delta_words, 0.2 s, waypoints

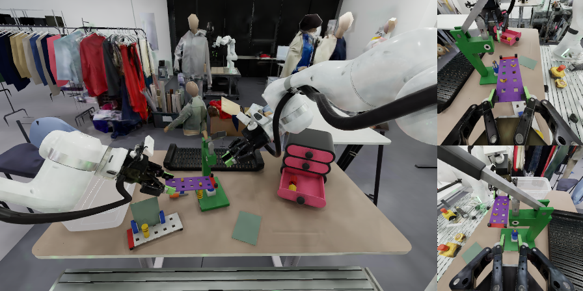R 41 415 607, -80 54 -27, -30 2 95, 31. L -144 442 499, 81 55 20, 27 -6 -96, 71. Camera 589, 1 50 86, 100 -2 0

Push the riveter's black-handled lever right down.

R up 36 near 7 tipaway 1 tipright 4 close 1 L right 17 down 10 near 2 tipaway 3 ccw 1 tipright 3 close 40
